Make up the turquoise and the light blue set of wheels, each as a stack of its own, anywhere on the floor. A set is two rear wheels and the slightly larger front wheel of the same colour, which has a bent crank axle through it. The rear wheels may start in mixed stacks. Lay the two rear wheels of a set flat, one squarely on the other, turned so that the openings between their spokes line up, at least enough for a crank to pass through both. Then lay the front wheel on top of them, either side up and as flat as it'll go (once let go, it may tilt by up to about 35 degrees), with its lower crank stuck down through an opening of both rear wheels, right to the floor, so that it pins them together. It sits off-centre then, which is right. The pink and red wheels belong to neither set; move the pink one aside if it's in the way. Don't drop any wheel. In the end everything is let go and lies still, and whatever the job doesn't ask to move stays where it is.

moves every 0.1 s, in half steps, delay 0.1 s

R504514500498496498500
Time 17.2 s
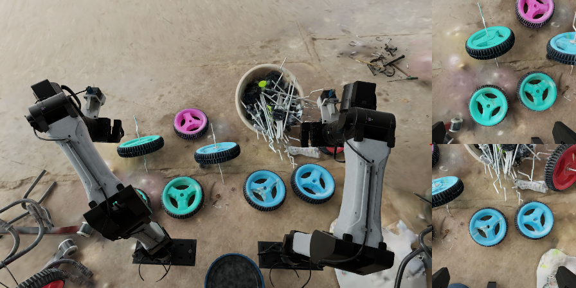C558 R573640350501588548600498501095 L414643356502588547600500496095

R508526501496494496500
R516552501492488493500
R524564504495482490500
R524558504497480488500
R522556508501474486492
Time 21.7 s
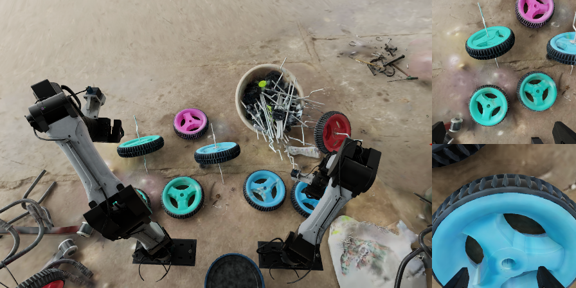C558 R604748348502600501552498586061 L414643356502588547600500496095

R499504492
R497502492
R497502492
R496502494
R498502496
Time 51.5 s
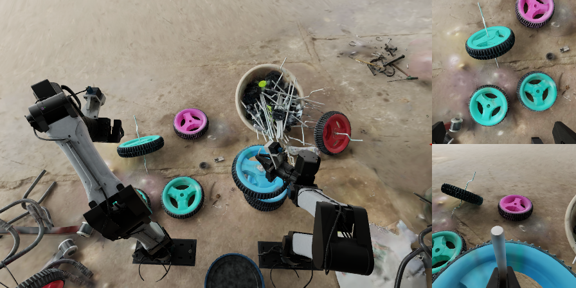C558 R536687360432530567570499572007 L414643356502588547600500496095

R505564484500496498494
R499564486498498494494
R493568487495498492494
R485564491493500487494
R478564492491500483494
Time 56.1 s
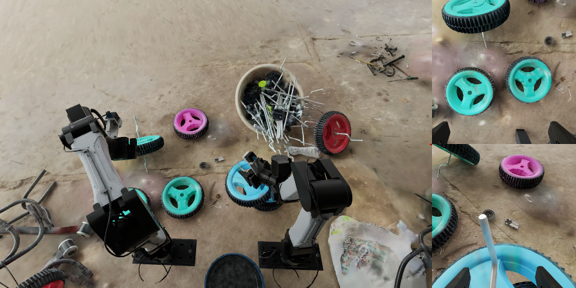C558 R526713363440551561567492573059 L422667351505594535599492506087

R504496494 L504556496498482504500
R506490494 L513574489494480502500
R506486498 L509554493496484502500
R508472497 L504552496496482504492
R513466491 L504556496496482504492
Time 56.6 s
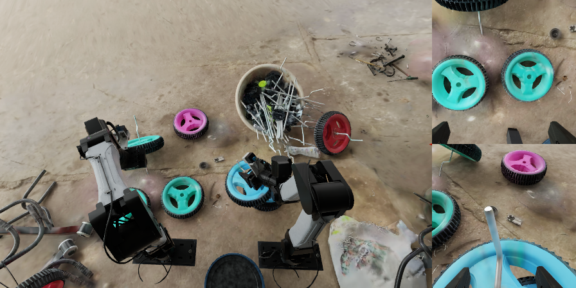C558 R526714361440553560568494573059 L425681348505596529598490515085

R517458487 L513574491492480501500
R513466487 L507556490494482502500
R513468481 L504556494496482504500
R516466475 L504562496496480504500
R520454471 L513580491492480501500
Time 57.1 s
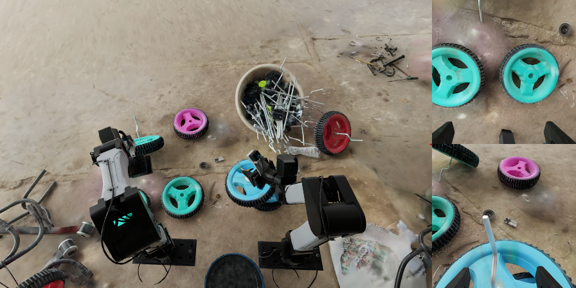C558 R530706360441552562569493572059 L428694346503597524597490524080

R514464477 L509562493492482501500
R514468473496494500500 L504564494492482501493
R514468473494494500500 L506570494492480503493
R518454473 L513586489490480501500
R511454485502494498500 L509568491490482501500
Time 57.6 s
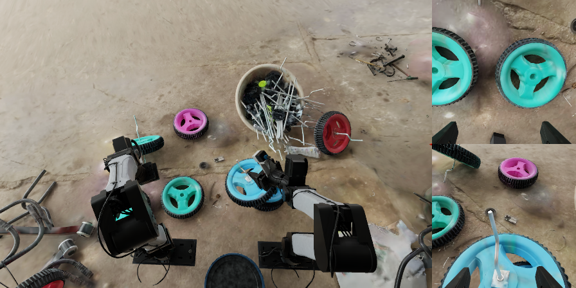C558 R534699355441552561570494572059 L432708344503598519594490533073

R507464488502494498500 L505566492492482503500
R505474490500494498500 L504568494494480506500
R505472492 L513584487490480503500
R504468498504496500500 L509568487490482503500
R502470504506496500500 L507566492492482505492
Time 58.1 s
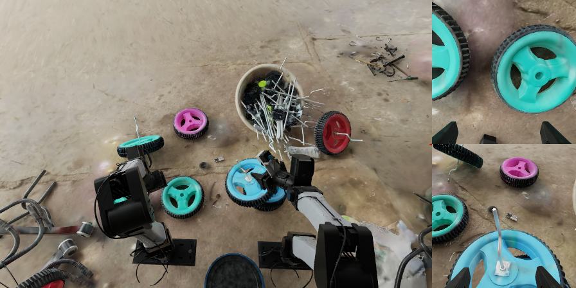C558 R536695352441554560569495572059 L436722341504599511590492542073

R500476506506496500500 L506568494494480506492
R497478508508496499500 L511580489490480505500
R499476510508496499500 L509568487492482503500
R499476512510496499500 L505556492494482506500
R499478510508496501500 L500546496496484506500
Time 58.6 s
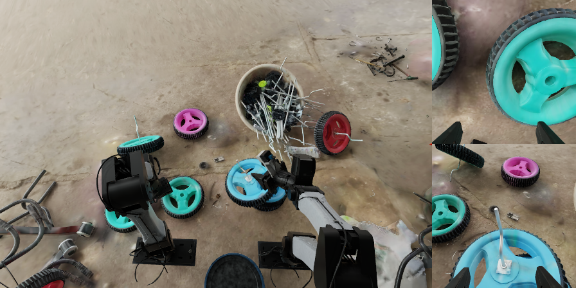C558 R536694351440554559568496573059 L439736339503600505586495550066

R500486506506498500500 L503546492494486506500
R500492502 L503542486494488506500
L503534484494490506500
L501528486494492506500
L499524486494492506500
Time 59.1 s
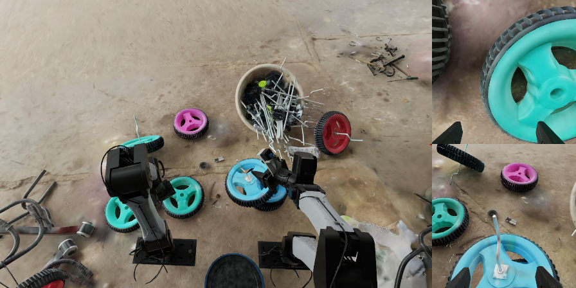C558 R536692352439552560567493574059 L441743339502600504583496555066

L499524484494492506500
L499524482492494503500
L501524480492494503500
L499520480492494503500
L499512482494496504500
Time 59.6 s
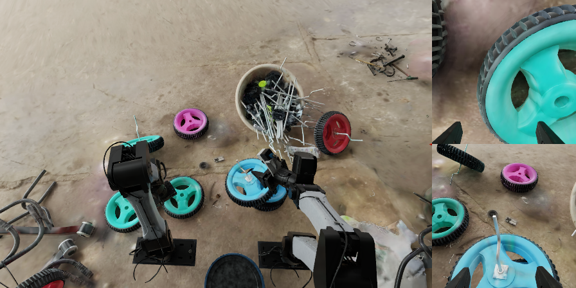C558 R536692352439552560567493574059 L441747339502600503582496558066

L497508482494498504500
L497508480492498503500
L500508478492498503500
L500508478492498503500
L499506482492498503500
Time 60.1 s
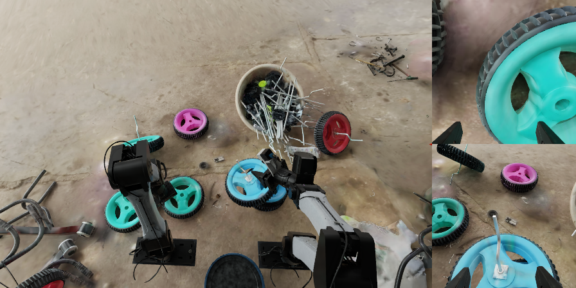C558 R536692352439552560567493574059 L441748339502600503581497558066

L499502488494498504500
L499500492
L498500494
L500500496
hold
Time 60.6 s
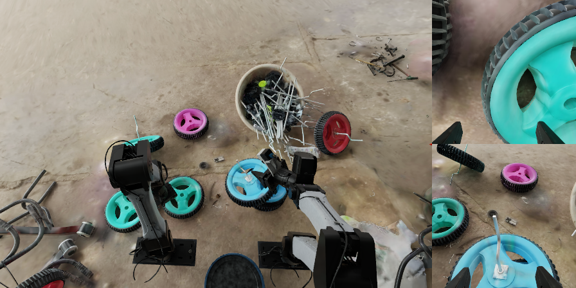C558 R536692352439552560567493574059 L441748337500600500581500559066

hold
hold
hold
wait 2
L497508512506502500500
L495518520510502501500
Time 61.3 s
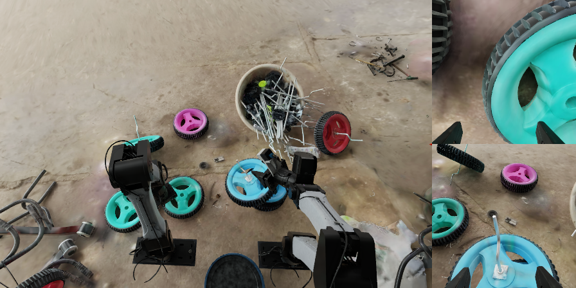C558 R536692352439552560567493574059 L441748337500600500580500559066

L494540522510502501500
L494556524510500501500
L497562518508500501500
L496558522510500501500
L494546526512500501500
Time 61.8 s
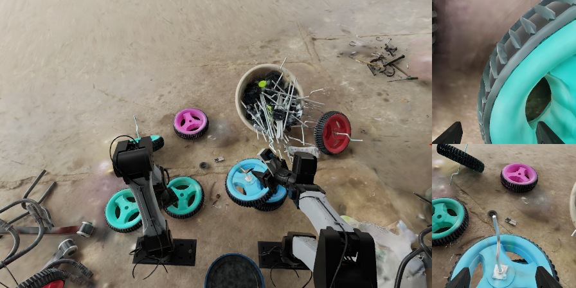C558 R536692352439552560567493574059 L442758335500600497580501559066

L494538524510500501500
L497526520508500501500
L497518514
L497508512
L497504512
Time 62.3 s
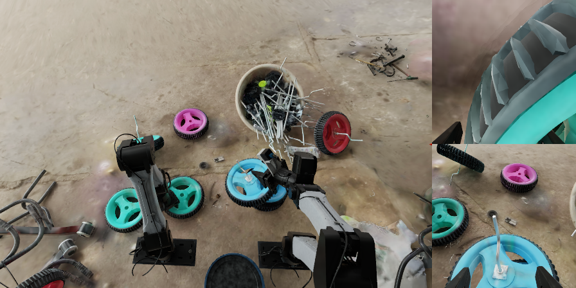C558 R536692352439552560567493574059 L442765335500600498580501559066

L497502510
L497502508
L500502506
L500500506
L500500506502500498460
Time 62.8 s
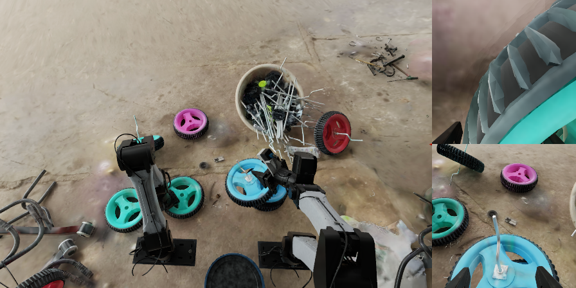C558 R536692352439552560567493574059 L441765336500600500580500559066

L500500502500500498460
L502500502500502498460
L502500502500502498460
L502500502500500498460
L502500502500500498460
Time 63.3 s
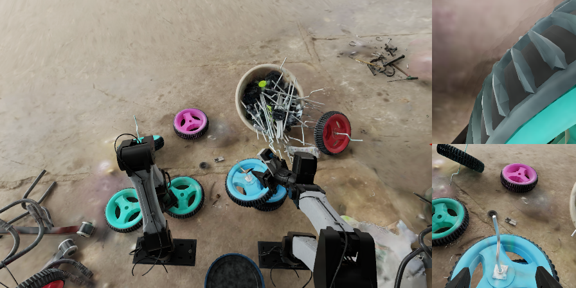C558 R536692352439552560567493574059 L441765336499600500580501559042

L502490502
L502478502
L502452502
L502428502
L490400503502502498490
L478388498502504498490
L447398484498510498490
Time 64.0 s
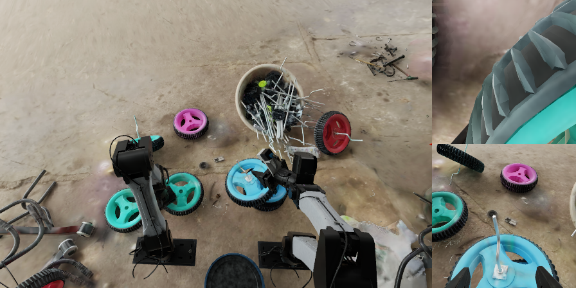C558 R536692352439552560567493574059 L440755338499600501581500559042

L426412471494518498490
L418440464492522497490
L420456472494528498490
L425464485498530498490
L422468493500530498490
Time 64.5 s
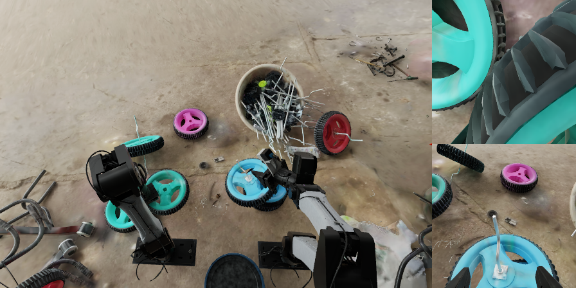C558 R536692352439552560567493574059 L424743334499600499583501556042

L418472496502528500490
L420478496502528500490
L422488491500526498490
L425494487498526498490
L425494487498526496490
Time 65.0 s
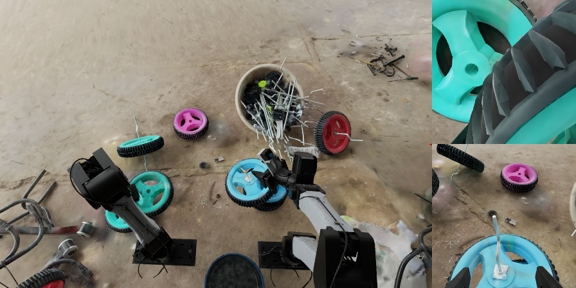C558 R536692352439552560567493574059 L406739332498600500589501546042

L423492489498526498490
L420492490498526498490
L429492489498524498490
L453492491498518496490
L465492490498516496490
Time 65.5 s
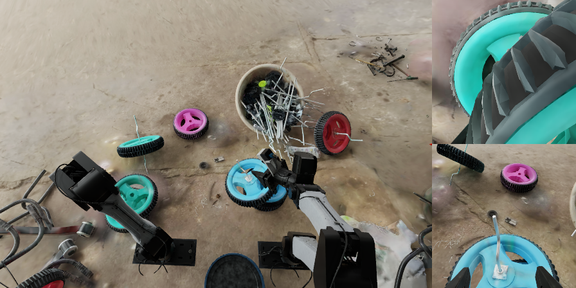C558 R536692352439552560567493574059 L388740331498600500593502537042

L472492492498514496490
L470492492498512496490
L472492494500510496490
L476492494500510496490
L482492495500508496490
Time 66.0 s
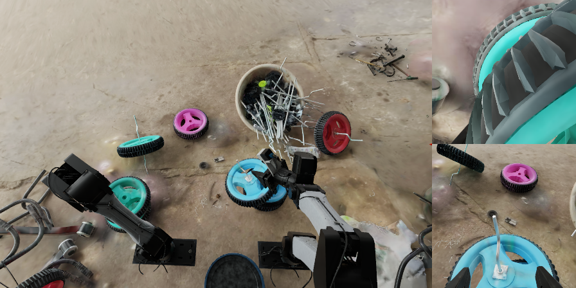C558 R536692352439552560567493574059 L381740329498600500595502531042

L486492497500506496490
L488492499500506496490
L488492499500506496490
L488492499
L494492498
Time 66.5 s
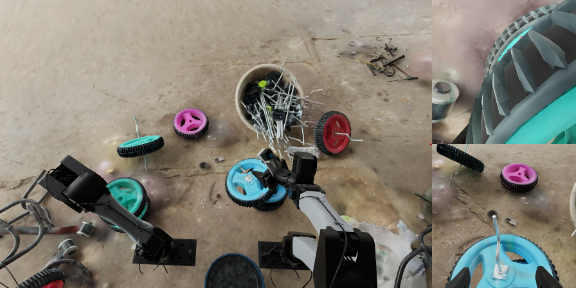C558 R536692352439552560567493574059 L377740329499600500596501527042

L498490498
L502490500
L504490500
L502490502
L502492502
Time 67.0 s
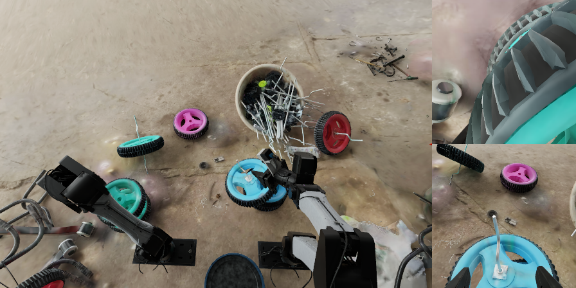C558 R536692352439552560567493574059 L377740328499600499596501526042

L502492502
L502494502
L502496502
L500496502
L498496504
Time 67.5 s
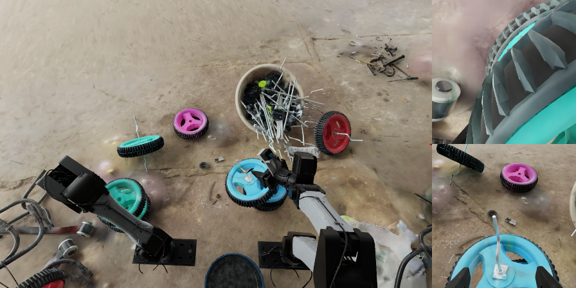C558 R536692352439552560567493574059 L377739328501600499597500526042

L498496504
L498496502
L500498502
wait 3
L498504500
L498510500
L496524500
L496538498500500502490
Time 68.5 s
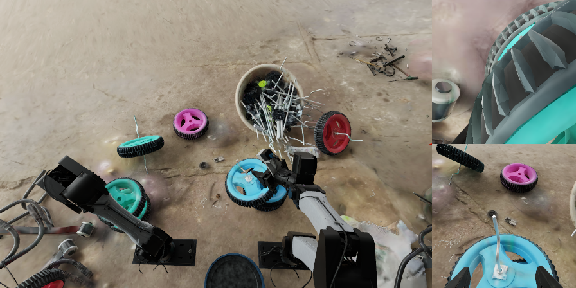C558 R536692352439552560567493574059 L377739328501600500596499526042

L496542496
L500546494
L503542492
L503540492500500500490
L505538492
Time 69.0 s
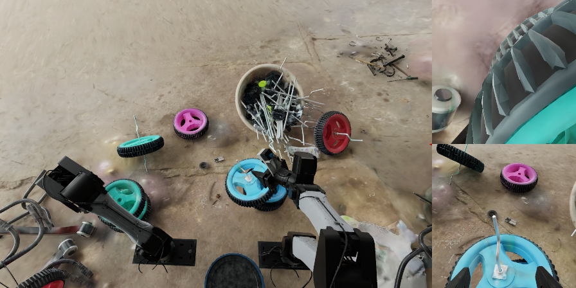C558 R536692352439552560567493574059 L376744329499600500596501526042

L507538492
L511540491
L511540491
L513534491
L513528491
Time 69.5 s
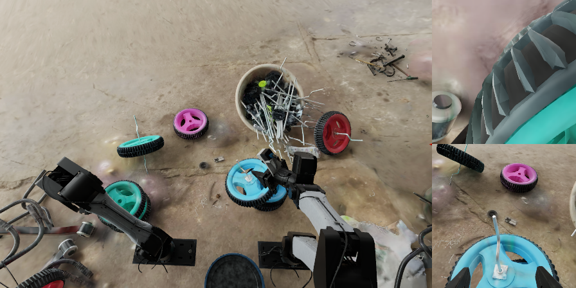C558 R536692352439552560567493574059 L375747329498600501596502526042

L513522491
L513522491
L515522491
L513520491
L508512495
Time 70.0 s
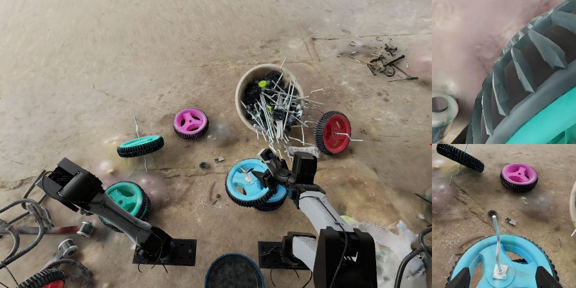C558 R536692352439552560567493574059 L375749328499600501596501526042

L502504498
hold
hold
hold
hold
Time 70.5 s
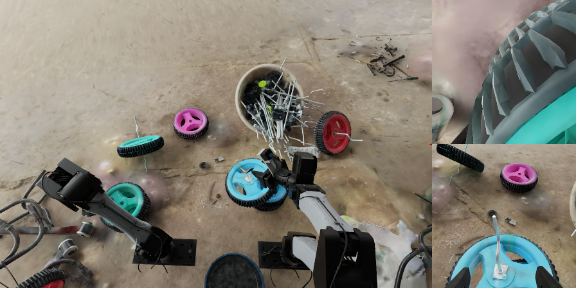C558 R536692352439552560567493574059 L376750328499600500596500526042

L502498500500500502517
L500498500500500502517
L500498500500500502516
L494496502
L494496500
L494496500
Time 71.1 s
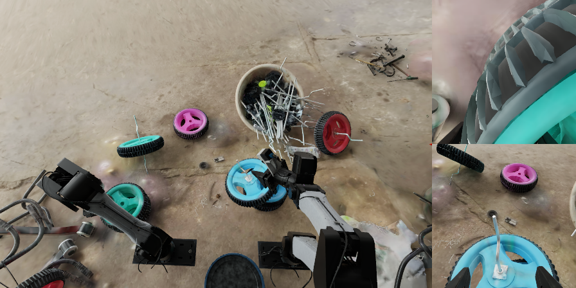C558 R536692352439552560567493574059 L377751327500600501596499526058

L494486500
L494476500
L496444502
L496412502
L506388524502500502500
L515380547506500502500
L525384576510500501500
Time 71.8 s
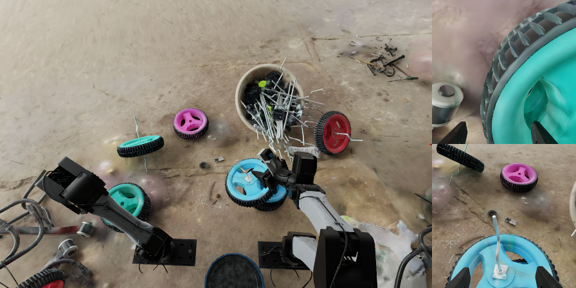C558 R536692352440552560567493574059 L376739329497600502597502526058

L531388596514498499500
L529410596516496499500
L528428588516494497500
L527442580514492497500
L518458557510492499500
